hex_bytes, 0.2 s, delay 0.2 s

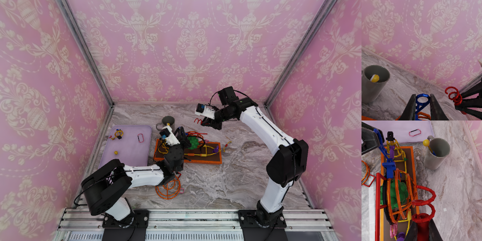R 116 648 504, -60 77 22, 19 -13 97, 14. L -5 640 454, 8 -2 100, 81 -57 -8, 19. Camera 882, 0 78 63, 100 0 0

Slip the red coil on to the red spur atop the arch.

800800800800800800FFF808803801800800800FFF
